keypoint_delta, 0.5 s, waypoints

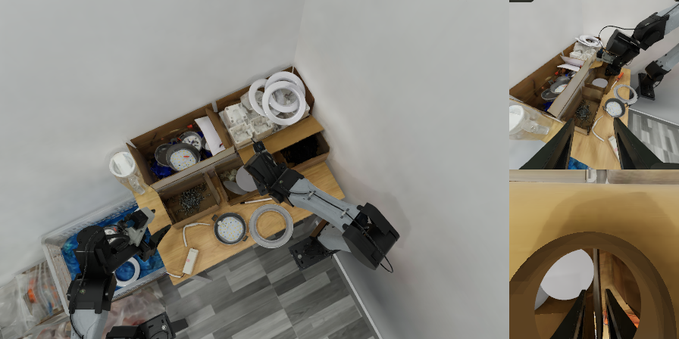R 33 1205 356, -11 88 45, 91 -9 39, 27. L -245 1014 178, 62 43 66, 73 -2 -68, 55. Camera 1278, -1 96 29, 100 1 0

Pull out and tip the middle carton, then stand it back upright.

R501504498521500503477505485 L500500500503500497497500503
